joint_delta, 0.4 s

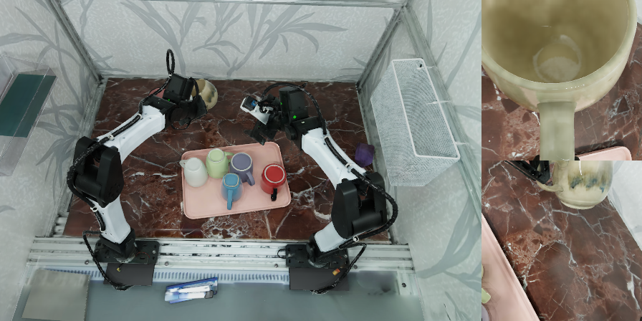R joints 19 90 69 -19 -25 -43, 392 -91 218, 51 62 -59, 86 -40 31, 96. L joints -23 106 85 -28 3 -45, 452 87 170, 56 -33 -76, 16 -86 49, 17. Camera -163 -46 989, 46 -1 -89, 2 -100 2

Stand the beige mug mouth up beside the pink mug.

R536485574225633629500 L494551493595326688483
